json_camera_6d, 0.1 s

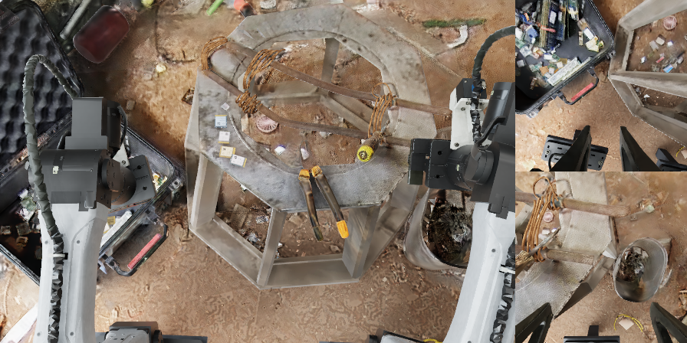R 276 -15 753, 2 -9 100, 100 6 -1, 93. L -198 29 812, 3 11 99, 96 -28 0, 29. Camera 1096, 0 -39 -92
{"right": {"position": [0.276, -0.015, 0.753], "rotation": [0.057, -0.994, -0.092, 0.998, 0.058, -0.011], "gripper": 0.093}, "left": {"position": [-0.198, 0.029, 0.812], "rotation": [-0.280, -0.954, 0.111, 0.959, -0.282, -0.003], "gripper": 0.029}}

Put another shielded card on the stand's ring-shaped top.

{"right": {"position": [0.276, -0.015, 0.753], "rotation": [0.057, -0.994, -0.092, 0.998, 0.058, -0.011], "gripper": 0.093}, "left": {"position": [-0.257, 0.059, 0.864], "rotation": [-0.444, -0.889, 0.114, 0.896, -0.443, 0.036], "gripper": 0.028}}
